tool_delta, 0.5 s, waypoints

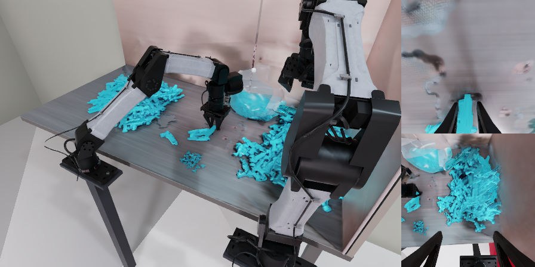R 261 285 535, 26 87 43, 85 1 -52, 77. L 58 585 798, -1 100 -1, 86 0 -51, 28. Camera 602, 0 62 79, 100 0 0

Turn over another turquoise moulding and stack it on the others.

R500500500500500500467 L503499496500500500481
